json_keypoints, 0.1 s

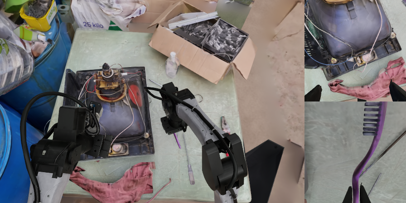R 364 -66 60, -4 -2 -100, 38 -92 0, 9. L 259 203 248, 46 -9 -88, -23 -97 -2, 91. Camera 33 20 931, 47 1 -88, 4 -100 1
{"right": {"points": [368.9, -63.8, 180.1, 358.5, -52.4, 60.2, 369.6, -78.9, 60.2]}, "left": {"points": [203.7, 213.7, 353.8, 246.0, 148.7, 246.8, 272.0, 256.5, 249.0]}}

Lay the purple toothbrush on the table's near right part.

{"right": {"points": [323.4, -125.1, 190.4, 317.2, -116.6, 70.4, 323.7, -135.5, 70.4]}, "left": {"points": [203.8, 213.8, 353.6, 246.2, 148.9, 246.6, 272.2, 256.6, 248.9]}}
